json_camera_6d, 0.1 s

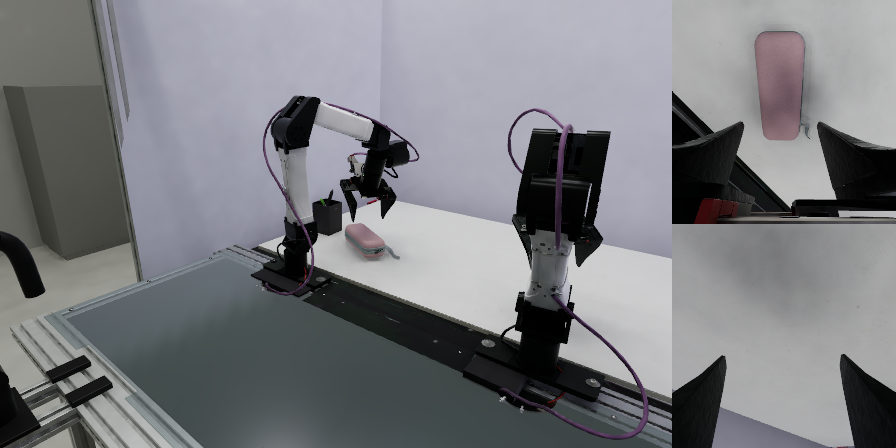R 464 80 895, 11 69 72, -99 13 2, 93. L 93 -28 1255, -16 72 67, 94 -10 33, 93. Camera 511, 0 -94 -34
{"right": {"position": [0.464, 0.080, 0.895], "rotation": [0.075, 0.712, -0.699, -0.992, 0.127, 0.023], "gripper": 0.093}, "left": {"position": [0.093, -0.028, 1.255], "rotation": [-0.301, -0.686, 0.663, 0.940, -0.098, 0.326], "gripper": 0.093}}

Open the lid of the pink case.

{"right": {"position": [0.464, 0.080, 0.895], "rotation": [0.075, 0.712, -0.698, -0.992, 0.127, 0.023], "gripper": 0.093}, "left": {"position": [0.096, 0.003, 1.264], "rotation": [-0.307, -0.685, 0.661, 0.941, -0.113, 0.319], "gripper": 0.093}}
